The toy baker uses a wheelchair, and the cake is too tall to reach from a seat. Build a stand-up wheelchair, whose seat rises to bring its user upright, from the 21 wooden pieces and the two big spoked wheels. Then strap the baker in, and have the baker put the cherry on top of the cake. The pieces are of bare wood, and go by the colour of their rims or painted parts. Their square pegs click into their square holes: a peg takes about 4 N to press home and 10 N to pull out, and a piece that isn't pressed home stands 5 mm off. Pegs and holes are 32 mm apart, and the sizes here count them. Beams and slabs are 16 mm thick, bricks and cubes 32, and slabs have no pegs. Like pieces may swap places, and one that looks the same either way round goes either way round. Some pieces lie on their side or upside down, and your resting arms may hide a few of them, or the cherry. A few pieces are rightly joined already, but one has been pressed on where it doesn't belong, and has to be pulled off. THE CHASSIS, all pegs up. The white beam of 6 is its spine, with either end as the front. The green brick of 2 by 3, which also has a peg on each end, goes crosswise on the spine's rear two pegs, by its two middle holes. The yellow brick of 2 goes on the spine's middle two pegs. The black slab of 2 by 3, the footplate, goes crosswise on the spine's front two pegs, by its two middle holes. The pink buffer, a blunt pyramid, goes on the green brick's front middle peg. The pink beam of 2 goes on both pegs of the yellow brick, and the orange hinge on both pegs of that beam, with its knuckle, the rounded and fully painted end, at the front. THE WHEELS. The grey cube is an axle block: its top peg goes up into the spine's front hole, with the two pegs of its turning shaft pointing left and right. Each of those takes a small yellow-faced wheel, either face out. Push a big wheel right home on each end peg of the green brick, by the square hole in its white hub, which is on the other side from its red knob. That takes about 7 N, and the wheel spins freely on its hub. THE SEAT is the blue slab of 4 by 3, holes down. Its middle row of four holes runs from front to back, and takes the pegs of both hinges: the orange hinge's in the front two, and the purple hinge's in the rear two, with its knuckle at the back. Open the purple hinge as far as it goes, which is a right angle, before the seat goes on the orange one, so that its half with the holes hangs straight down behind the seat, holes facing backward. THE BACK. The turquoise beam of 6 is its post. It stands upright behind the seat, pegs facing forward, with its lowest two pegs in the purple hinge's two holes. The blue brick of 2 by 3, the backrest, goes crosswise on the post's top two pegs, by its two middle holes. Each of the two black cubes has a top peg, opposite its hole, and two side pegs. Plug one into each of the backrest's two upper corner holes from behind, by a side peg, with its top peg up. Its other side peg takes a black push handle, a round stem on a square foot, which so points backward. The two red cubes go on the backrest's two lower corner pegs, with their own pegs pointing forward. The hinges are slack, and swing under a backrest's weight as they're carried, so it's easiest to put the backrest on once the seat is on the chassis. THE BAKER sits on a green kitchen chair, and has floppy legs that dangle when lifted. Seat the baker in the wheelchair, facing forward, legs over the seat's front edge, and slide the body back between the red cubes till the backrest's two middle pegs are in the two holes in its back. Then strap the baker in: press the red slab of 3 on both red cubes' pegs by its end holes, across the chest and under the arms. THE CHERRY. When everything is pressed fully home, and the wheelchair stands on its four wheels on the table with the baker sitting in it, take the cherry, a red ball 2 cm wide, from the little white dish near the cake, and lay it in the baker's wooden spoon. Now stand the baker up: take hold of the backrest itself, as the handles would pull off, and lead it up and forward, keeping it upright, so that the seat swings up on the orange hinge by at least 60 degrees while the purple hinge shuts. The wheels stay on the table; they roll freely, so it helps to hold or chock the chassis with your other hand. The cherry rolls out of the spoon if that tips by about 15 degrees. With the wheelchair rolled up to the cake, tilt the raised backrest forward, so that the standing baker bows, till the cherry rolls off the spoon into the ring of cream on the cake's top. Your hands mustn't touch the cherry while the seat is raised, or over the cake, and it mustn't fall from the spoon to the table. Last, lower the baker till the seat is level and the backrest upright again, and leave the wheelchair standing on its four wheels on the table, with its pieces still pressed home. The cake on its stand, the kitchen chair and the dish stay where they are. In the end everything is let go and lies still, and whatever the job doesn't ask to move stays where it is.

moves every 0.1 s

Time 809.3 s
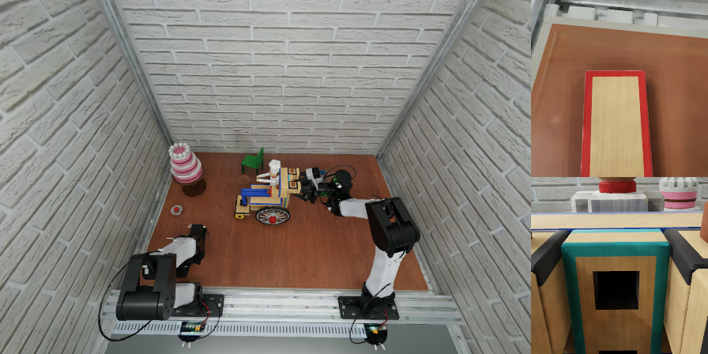C551 R529667373400498502502501600031 L411714310426567491490502599031

R500501499500500500470 L500500500500500500470
R500501499500500500470 L500500500500500500470
R500501499500500500470 L500500500500500500470
L501488500
L501476501
L508467509504503497490
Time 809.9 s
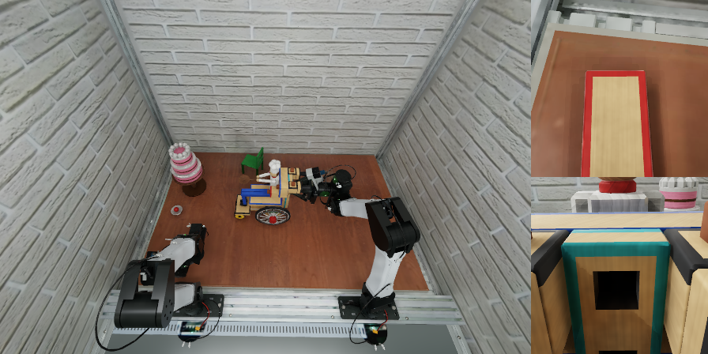C551 R529667373400498502502501600031 L411711311426567493490499599031

L515464517507507494490
L524473520509511490490
L530483521510513487490
L535489521510514485490
L538489523510515484490
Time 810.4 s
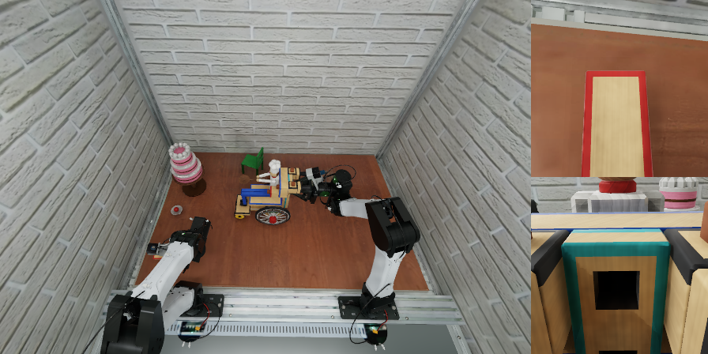C551 R529667373400498502502501600031 L419701320433573516504482598031

L540487524511515483490
L541485523512515482490
L542484520512516482490
L543483519513517482490
L543483518513517482490
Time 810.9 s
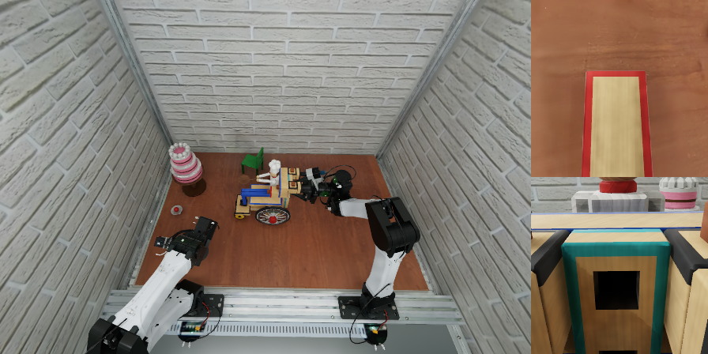C551 R529667373400498502502500600031 L432695328453578541519463591031

L543483519513517482490
L544480519514517482490
L546478520515517482490
L547474519517518481490
L547471518517518480490
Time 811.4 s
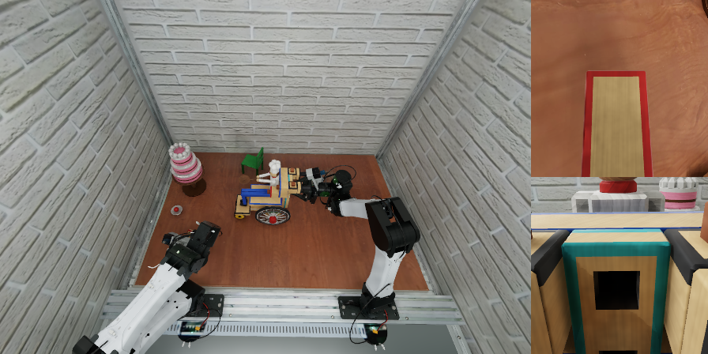C551 R529667373400498502502500600031 L444691331473576559528448581031

L548468516517518480490
L549468515517519481490
L552468518517519480490
L553468521517519480490
L543475518513515484490
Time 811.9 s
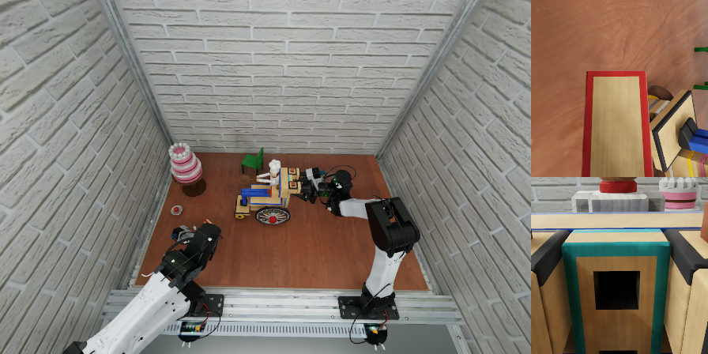C551 R529667373400498502502500600031 L459682336502566575531428562031

L545475517513516484490
L548474517514517483490
L542477514512515485490
L545474513514517485490
L549469512515518484490
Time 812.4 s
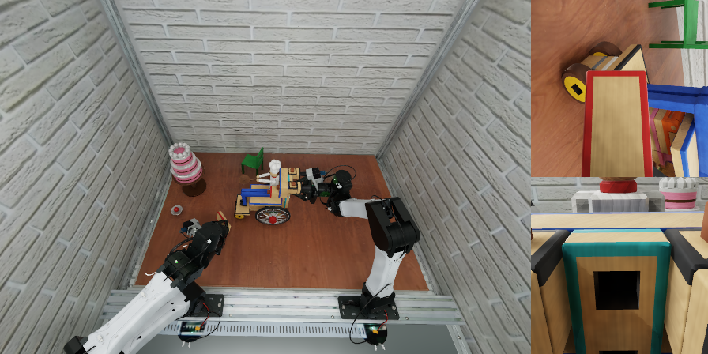C551 R529667373400498502502500600031 L470677340520555581528417549031

L555465510517521482490
L557460509518522481490
L555461510520522479490
L553463511521521479490
L549465510522521478490
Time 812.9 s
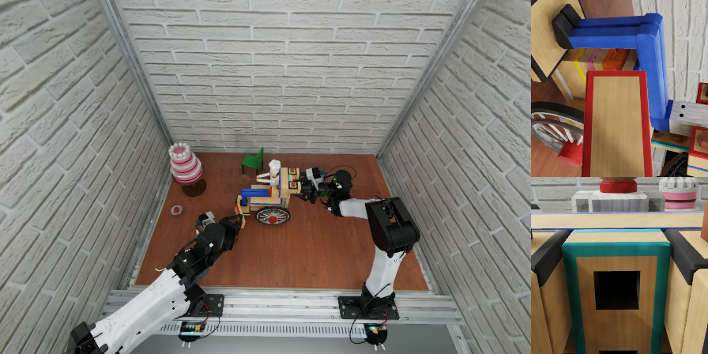C551 R529667373400498502502500600031 L485673344543538582522408531031

L546462508523522478490
L540457506526522477490
L536453503527521478490
L529454505524517481490
L524454506520514485490
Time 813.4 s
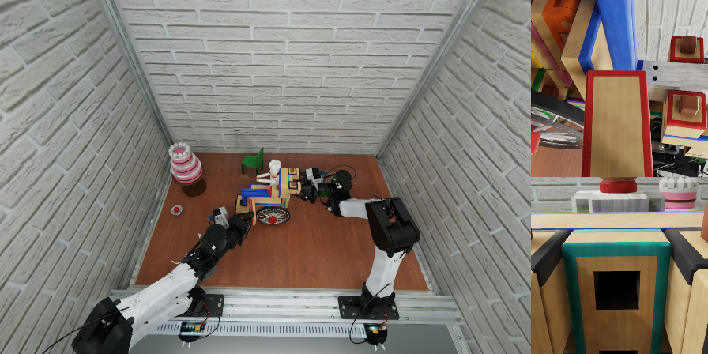C551 R529667373400498502502500600031 L495672347561518577511402514031

L518456506517511488490
L515462505515509490490
L514463504513508491490
L514466505512508492490
L513466505511507493490
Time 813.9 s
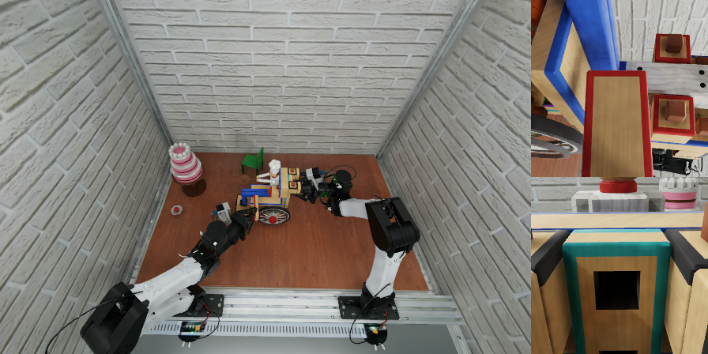C551 R529667373400498502502500600031 L498672351564513576508401510031

L512465505512507493490
L512464502512506493490
L511465501511506493490
L510467499510506493490
L510468499510506494490
